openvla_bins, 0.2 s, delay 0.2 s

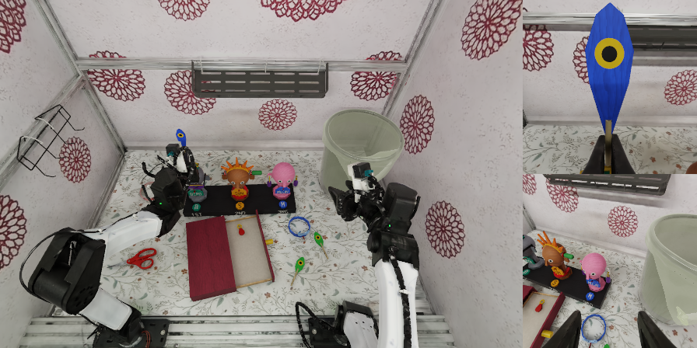R 219 37 722, -37 -47 80, 92 -30 25, 52. L -246 -61 851, -2 -77 64, 100 0 3, 5. Camera 887, 1 -64 -77

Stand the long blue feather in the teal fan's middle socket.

128 128 128 128 128 128 139 127 130 131 129 132 131 0
